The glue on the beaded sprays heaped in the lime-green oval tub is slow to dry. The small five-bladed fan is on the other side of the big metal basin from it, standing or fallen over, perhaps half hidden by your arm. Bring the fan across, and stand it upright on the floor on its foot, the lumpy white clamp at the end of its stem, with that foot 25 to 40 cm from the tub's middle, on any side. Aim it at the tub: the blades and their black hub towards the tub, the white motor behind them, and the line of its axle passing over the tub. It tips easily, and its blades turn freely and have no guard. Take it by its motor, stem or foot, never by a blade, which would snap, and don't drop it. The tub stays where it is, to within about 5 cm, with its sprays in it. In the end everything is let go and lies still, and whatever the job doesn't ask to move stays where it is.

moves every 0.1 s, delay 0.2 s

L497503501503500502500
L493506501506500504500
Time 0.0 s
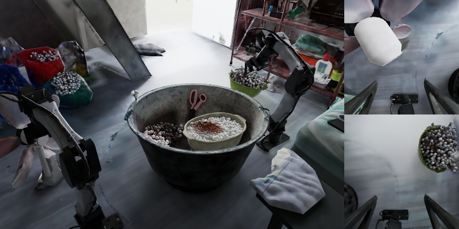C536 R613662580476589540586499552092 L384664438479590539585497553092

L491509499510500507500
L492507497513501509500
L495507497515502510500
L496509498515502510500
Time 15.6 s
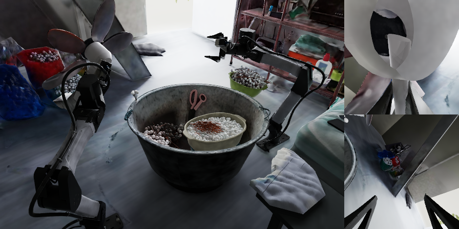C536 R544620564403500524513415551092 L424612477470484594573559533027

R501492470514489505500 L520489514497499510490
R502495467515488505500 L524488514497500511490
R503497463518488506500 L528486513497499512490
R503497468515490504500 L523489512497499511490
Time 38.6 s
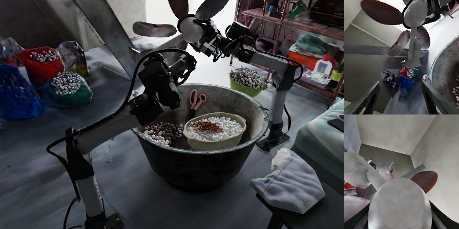C536 R518580509408460497539411478079 L490594453484491598546587516080

R517507546492513495490 L506506502
R513505532493509497490 L506506502
R512508532493508497490 L506506502
R513512533493508496490 L506506502
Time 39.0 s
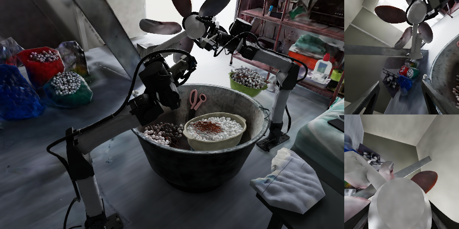C536 R523581524408465514532408477079 L490594453484491598546587516080

R514516538492509494490 L506506502
R511512529494507496490 L506506502
R512514529494508496490 L505505502
R513517530493508495490 L503503501
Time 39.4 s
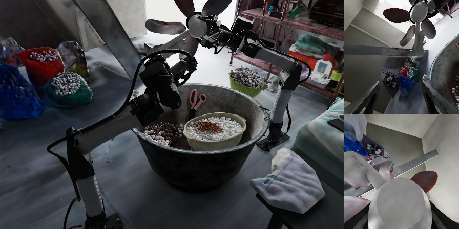C536 R526585535408470525525406478079 L491595453484491598546587515080

R516521535492509493490 L501502500
R512516527493507495490
R512518527493507495490
R514521527493507494490
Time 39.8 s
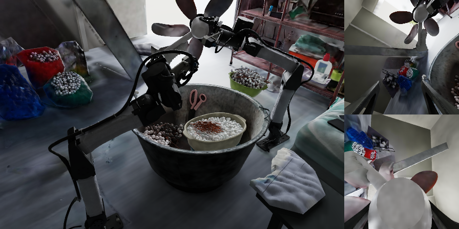C536 R530590545409478536516403480079 L492595454484491598546587515080

R516527531492508493490
R512521523493506495490
R512523522492505495490
R514527523491506493490
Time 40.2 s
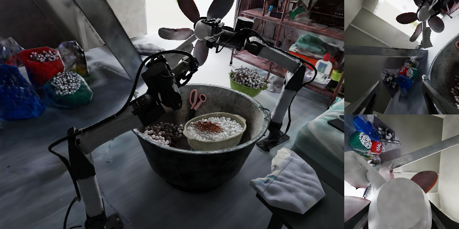C536 R535595554411486544508402483079 L492595454484491598546587515080

R517532527490507492490
R512524520493505495490
R512525519492505495490
R514530518491505493490
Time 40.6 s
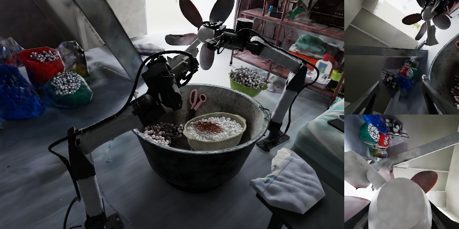C536 R540603563416497553497401489079 L492595454484491598546587515080

R518535522489506492490
R513528517492505494490
R512529516491505495490
R513532516490505494490
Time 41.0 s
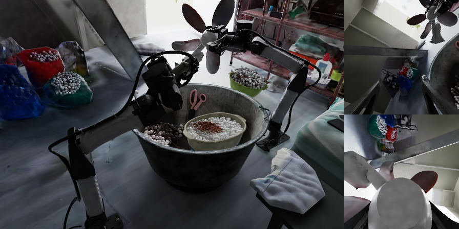C536 R546611570420508560487401496079 L492596454484492598546588515080

R518539520488506492490
R513531516491505494490
R513532516491505494490
R515534515490506494490
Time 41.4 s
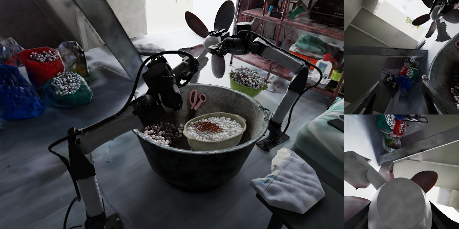C536 R551620576426519564479402504079 L492596454484492598546588515080

R519541518488508492490
R514534514490506494490
R513535515490507494490
R516537517490508493490
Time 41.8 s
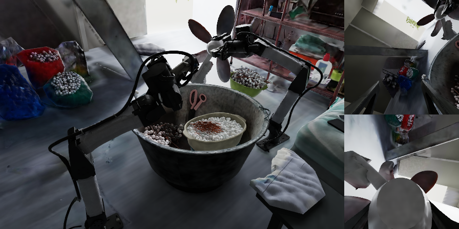C536 R557628581432529567472405513079 L492596454484492598546588515080

R520543520489510491490
R522548522488512490490
R521547522489513490490
R517542519490512491490
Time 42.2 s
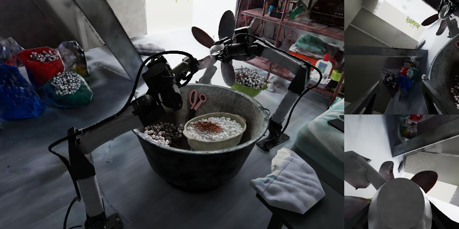C536 R562637586440539570466408522079 L492596454484492598546588515080

R515541518491512491490
R513541518491511491490
R511543518491511491490
R508542517491509491490
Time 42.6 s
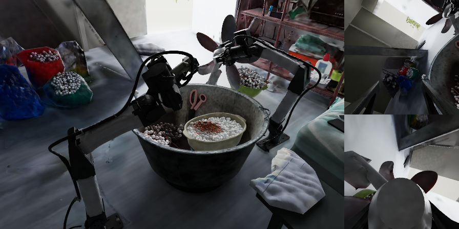C536 R568642590449544574464411528079 L492596454484492598546588515080

R506541515492509491490
R505539513492508491490
R505537512492507492490
R505536511492507492490
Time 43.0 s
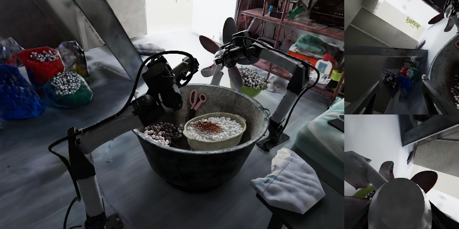C536 R570647593455548576462413532079 L492596454484492598546588515080

R506535511493507492490
R506536511493507492490
R505536511493507492490
R504533510493506493490
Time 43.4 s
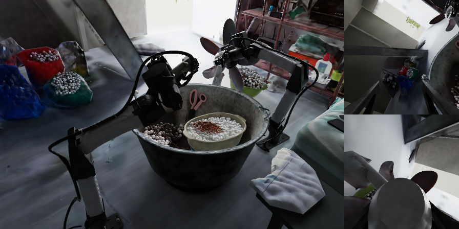C536 R571649594459550576461415534079 L492596454484492598546588515080

R503531508493505494490
R503529507493505494490
R502529506493505494490
R502529506494504494490
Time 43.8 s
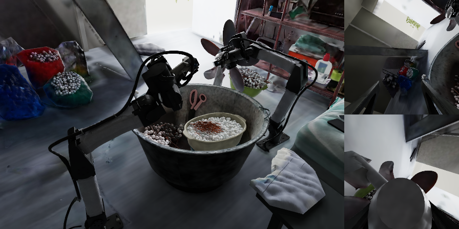C536 R572650595461551577460415535079 L492596454484492598546588515080

R502527507494504495490
R501527506494504495490
R501526506494504495490
R501526506494504495490
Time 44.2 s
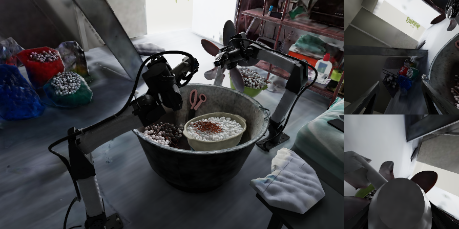C536 R572651595461551577460416536079 L492596454484492598546588515080

R501526506494504495490
R501526506494504495490
R501526506494504495490
R502524505495503495490
R502517503497502496490
R503507502
R502501501
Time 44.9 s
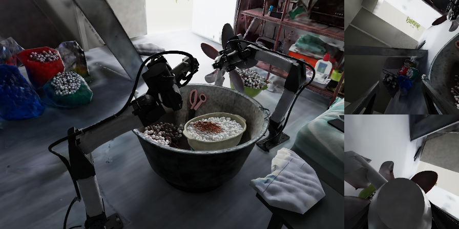C536 R572657596466556575457419541079 L492596454484492598546588515080

R502501501
R502501500
hold
hold
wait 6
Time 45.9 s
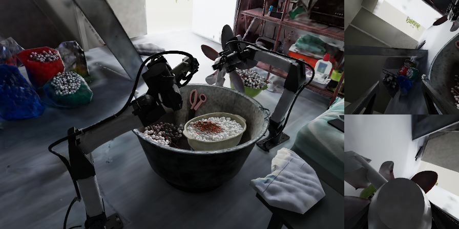C536 R572658597467557575457420541079 L492596454484492598546588515080

hold
R500509500501499502490
R500519500502498503490
R501517498502498502490
R501512495502497502490
R500504495503497504490
R499496496504497504490
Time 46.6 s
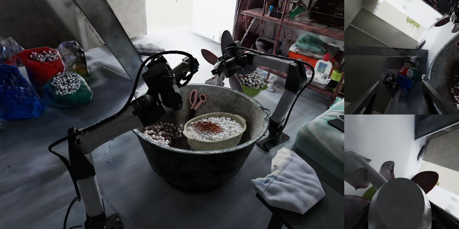C536 R573668598468557575457420542079 L492596454484492598546588515080

R500495495503497503490
R499496496503497503490
R499497496503497503490
R499498496502497502490
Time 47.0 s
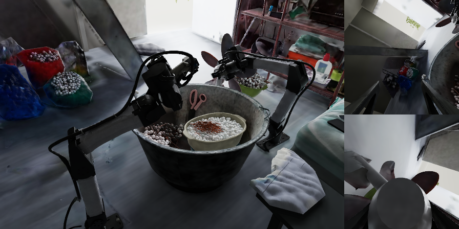C536 R573670598466555576459419541079 L492596454484492598546588515080

R499495496502497502490
R499495497502497502490
R498498497502497502490
R498499497501497502490
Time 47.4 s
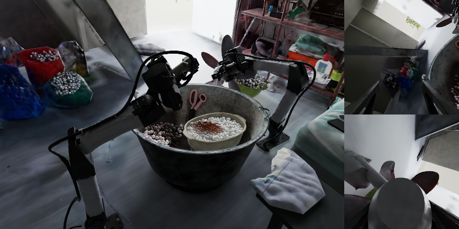C536 R573671597466555577459418540079 L492596454484492598546588515080

R498502497501497501490
R498505497500497501490
R497506497500497500490
R497506497499497500490
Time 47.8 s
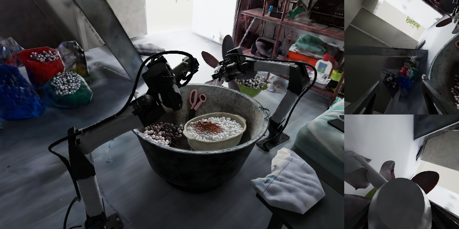C536 R573671597465552578461417539079 L492596454484492598546588515080

R497506498499497500490
R497506498499497500490
R497506498499497499490
R497506497499497499490
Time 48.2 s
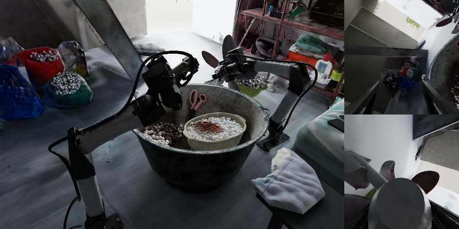C536 R573671597465552578461416538079 L492596454484492598546588515080

R497506498499497499490
R497506498499497499490
R497506498499497499490
R497506498499497499490
R497506498499497499490
R497506498499497499490
R497506498
R498506498
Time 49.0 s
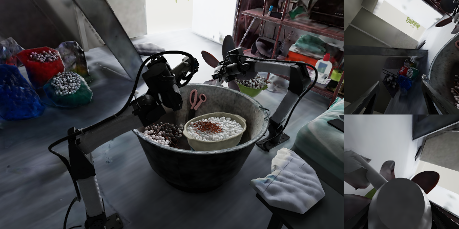C536 R573671597464551578461416537079 L492596454484492598546588515080

R498506499
R499506499
R499506499498499499514
R499506499498499499514
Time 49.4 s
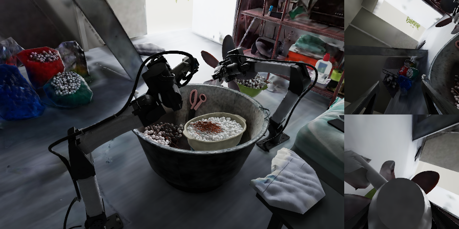C536 R573671597463551578460416537079 L492596454484492598546588515080

R498506499498499499512
R499510497497499498500
R499511498497499498500
R500511497497499498500
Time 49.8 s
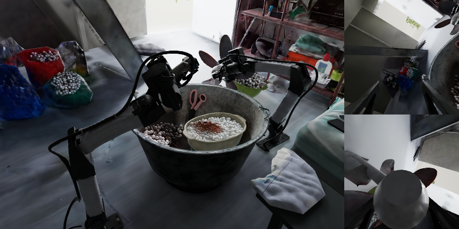C536 R572669597462549578462415535091 L492596454484492598546588515080

R503509492496499497500
R505506486496499497500
R507504481495499497500
R508503480496500497500
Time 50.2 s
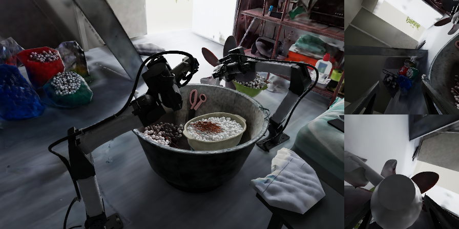C536 R573668596462548579463414535091 L492596454484492598546588515080

R509500475495500496500
R510496471495501496500
R511490469495502497500
R511480469496503499500
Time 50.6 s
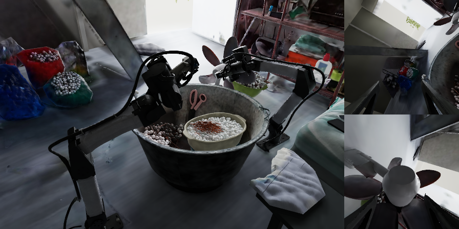C536 R578666589463552577459417537091 L492596454484492598546588515080

R510477474497504500500
R508479478497504500500
R505489487498504500500
R501496494498503500500
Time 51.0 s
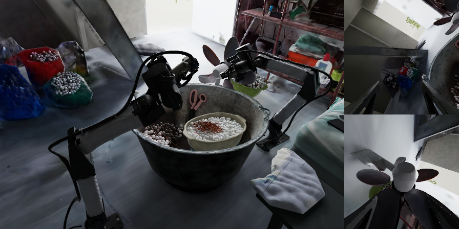C536 R582660579466555576457418539091 L492596454484492598546588515080

R500501498498502499500
R499503498497501499500
R498503497497500498500
R498503497497500498500
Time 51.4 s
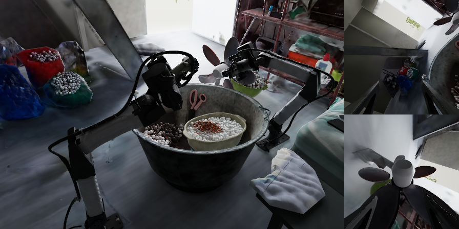C536 R582658579467554577459418540091 L492596454484492598546588515080

R498502497497500499500
R498502498
R498503498497500499500
R498503497497500499500
R497503497497500499500
R498503498497500499500
R498503498497500499500
R498503497497500499500
R497503497497500499500
R498503497497500499500
R498503498497500499500
R498503498497500498500
R497503497497500498500
R497502497497500499500
R497503498
R497503498497500498500
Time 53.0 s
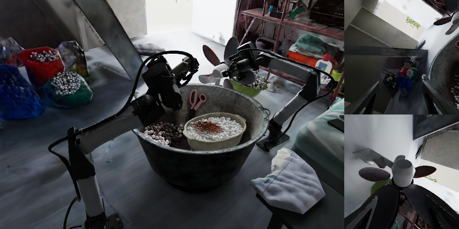C536 R582658579467554577459418540091 L492596454484492598546588515080

R497503498497500498500
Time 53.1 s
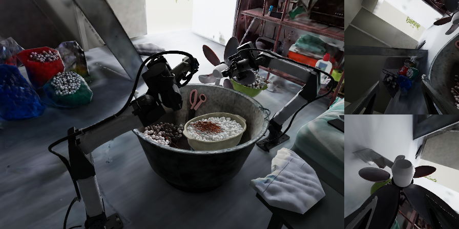C536 R582658579467554577459418540091 L492596454484492598546588515080

done
